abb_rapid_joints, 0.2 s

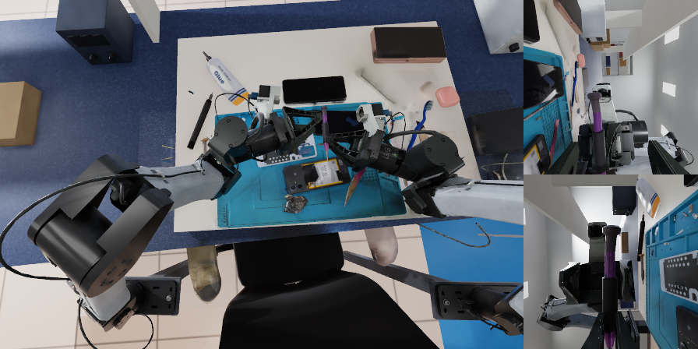R joints 35 121 46 74 -36 90, 345 -42 120, 33 94 -2, -1 -1 -100, 11. L joints -38 126 59 67 32 -89, 376 -3 137, 35 -94 1, -3 0 100, 63. Camera 160 100 608, 22 1 -98, 1 -100 -1
T_ROB_R: MoveAbsJ [34.7,121.5,46.1,74.1,-36.1,89.9], vmax, fine, tool0;
T_ROB_R: g_MoveTo 11.4;
T_ROB_L: MoveAbsJ [-37.5,126.2,59.3,67.5,32.2,-88.9], vmax, fine, tool0;
T_ROB_L: g_MoveTo 63.3;

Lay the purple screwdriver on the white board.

T_ROB_R: MoveAbsJ [34.9,120.8,46.7,74.2,-36.0,89.8], vmax, fine, tool0;
T_ROB_R: g_MoveTo 0.0;
T_ROB_L: MoveAbsJ [-39.0,127.3,60.6,66.9,30.0,-90.1], vmax, fine, tool0;
T_ROB_L: g_MoveTo 64.3;
